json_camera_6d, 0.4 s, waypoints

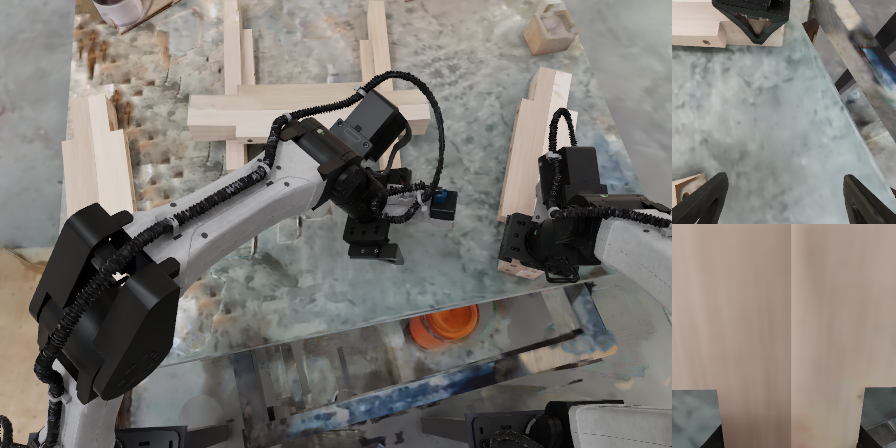R 294 44 744, 4 19 98, 96 27 -9, 56. L 94 12 679, 56 42 71, -23 90 -36, 82. Camera 723, 3 -36 -93
{"right": {"position": [0.294, 0.044, 0.744], "rotation": [0.280, -0.944, 0.177, 0.959, 0.268, -0.088], "gripper": 0.056}, "left": {"position": [0.094, 0.012, 0.679], "rotation": [0.795, -0.045, -0.605, -0.225, 0.904, -0.363], "gripper": 0.082}}

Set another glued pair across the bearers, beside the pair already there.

{"right": {"position": [0.296, 0.041, 0.739], "rotation": [0.273, -0.934, 0.233, 0.962, 0.260, -0.083], "gripper": 0.044}, "left": {"position": [0.094, 0.012, 0.679], "rotation": [0.795, -0.045, -0.606, -0.225, 0.904, -0.363], "gripper": 0.083}}
